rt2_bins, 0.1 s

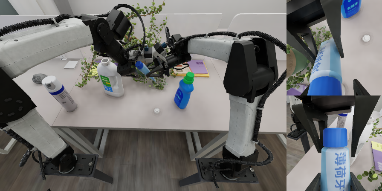R 352 3 200, -27 92 -29, 94 31 12, 41. L 335 49 217, 27 -48 -83, -95 0 -30, 55. Camera -86 2 548, 64 3 -77, 3 -100 -1

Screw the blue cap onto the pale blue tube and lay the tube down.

0 128 128 128 128 127 128 255 128 127 128 124 136 140 103
